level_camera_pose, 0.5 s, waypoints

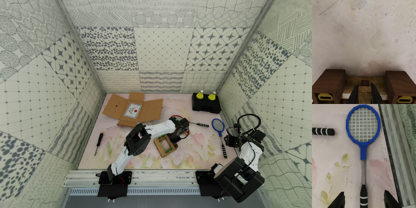R 510 756 305, 7 83 56, 99 1 -14, 52. L 127 825 329, 5 100 2, 47 0 -88, 16. Camera 859, 0 77 63, 100 0 0
R628689326507583556599501486052 L532706332505600502547500412016

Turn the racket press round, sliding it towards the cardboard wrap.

R627689326507583556599501486052 L522705325506600498479499402000
